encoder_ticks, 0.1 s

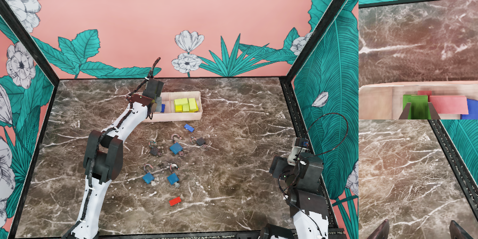R joints -16 46 31 -27 1 0, 257 -384 138, 71 -23 -67, -30 -95 0, 68. L joints -27 143 121 -35 -19 -16, 580 116 40, 60 11 -80, 2 -99 -12, 18. Camera -10 3 920, 49 -2 -87, -3 -100 0
1870,2574,2405,1738,2057,2048,68,1745,3671,3420,1654,1831,1863,18

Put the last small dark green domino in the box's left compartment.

1870,2574,2405,1738,2057,2048,68,1745,3671,3423,1665,1835,1866,4
